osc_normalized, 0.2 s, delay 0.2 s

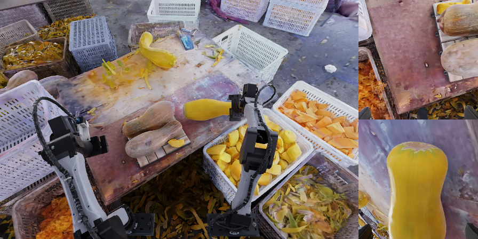R 544 -265 112, 55 24 -80, -82 -3 -58, 93. L 233 331 273, 44 11 -89, 29 -96 3, 93. Camera -80 -22 927, 56 3 -83, 1 -100 -3

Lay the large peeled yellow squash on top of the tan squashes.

[0.071, -0.002, -0.085, -0.004, 0.007, -0.008, -1.00, 0.000, 0.000, 0.000, 0.000, 0.000, 0.000, -1.00]
